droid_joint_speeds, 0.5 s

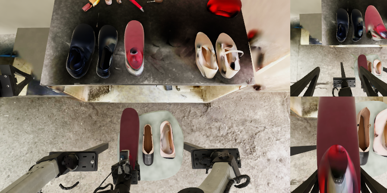R joints 104 137 90 -54 24 104, -27 78 -51, 43 -6 -90, 1 -100 7, 75. L joints 12 76 97 -84 5 12, 267 351 314, 46 0 -89, -1 -100 -1, 94. Camera 135 2 638, 23 -1 -97, -2 -100 1

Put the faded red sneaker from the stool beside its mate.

[-0.01, 0.02, 0.01, -0.07, 0.12, 0.06, 0.45, 0.00, 0.00, 0.00, 0.00, 0.00, 0.00, 0.00]
